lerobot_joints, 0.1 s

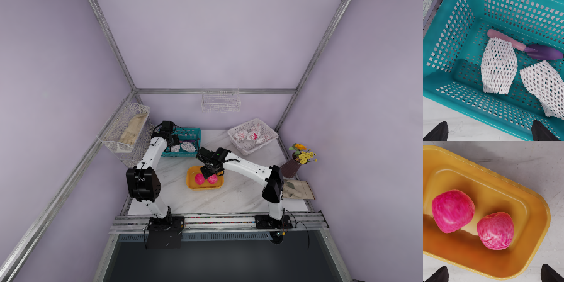R joints 59 113 107 -72 9 30, 243 46 160, 25 10 -96, 46 -89 3, 85. L joints -3 99 90 -50 -14 -19, 433 327 200, 52 21 -83, 36 -93 -1, 80. Camera -127 54 891, 64 -1 -77, -1 -100 0
{"right_j1.pos": 58.6, "right_j2.pos": 113.1, "right_j3.pos": 107.4, "right_j4.pos": -71.7, "right_j5.pos": 9.4, "right_j6.pos": 29.8, "right_grip.pos": 89, "left_j1.pos": -2.8, "left_j2.pos": 99.0, "left_j3.pos": 90.2, "left_j4.pos": -50.1, "left_j5.pos": -13.7, "left_j6.pos": -19.4, "left_grip.pos": 83}

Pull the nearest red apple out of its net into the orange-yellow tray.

{"right_j1.pos": 57.4, "right_j2.pos": 109.4, "right_j3.pos": 106.7, "right_j4.pos": -72.6, "right_j5.pos": 9.2, "right_j6.pos": 28.5, "right_grip.pos": 89, "left_j1.pos": -3.5, "left_j2.pos": 98.3, "left_j3.pos": 90.4, "left_j4.pos": -50.6, "left_j5.pos": -13.8, "left_j6.pos": -19.5, "left_grip.pos": 83}
